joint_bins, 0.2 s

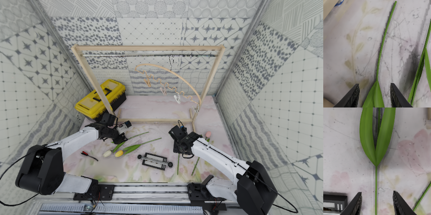R joints 39 75 48 -51 10 45, 211 -180 73, 24 -3 -97, -15 -99 -1, 47. L joints -10 87 50 -33 17 39, 300 190 53, 23 -36 -90, -81 -59 3, 48. Camera -40 -58 794, 63 0 -78, 0 -100 0

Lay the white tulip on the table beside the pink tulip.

128 128 128 128 128 128 132 128 128 129 127 128 129 133
